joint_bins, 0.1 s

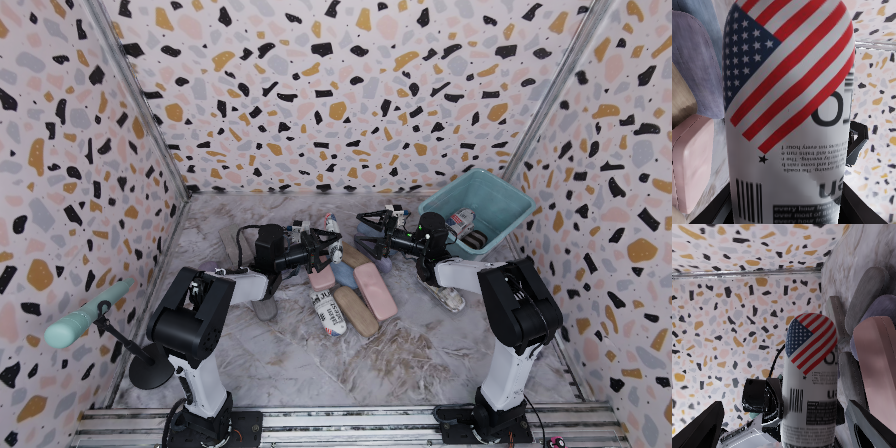R joints 18 109 58 48 -50 91, 419 -31 204, 38 92 -3, -5 -1 -100, 88. L joints -19 105 50 45 49 -88, 386 35 176, 36 -93 -10, 13 -6 99, 62. Camera -130 58 878, 64 -3 -77, -2 -100 2

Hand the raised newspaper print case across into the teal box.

128 128 128 128 128 128 237 128 128 128 129 128 128 57
